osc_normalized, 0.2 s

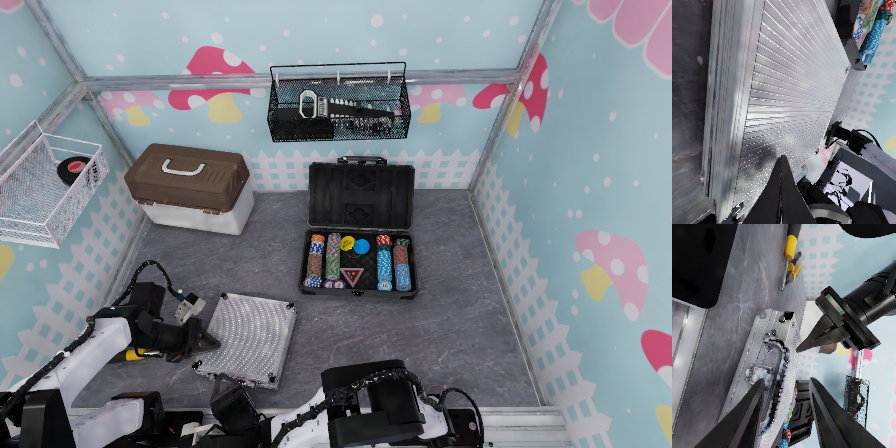R 75 148 85, 78 52 -35, 28 21 94, 49. L 163 193 81, 9 -70 -71, 12 -70 70, 0. Camera -127 -100 892, 63 0 -78, -1 -100 -1

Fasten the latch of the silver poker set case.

[0.019, 0.003, -0.001, -0.001, -0.001, -0.011, -0.01, -0.001, 0.013, -0.061, -0.002, 0.003, -0.001, 1.00]
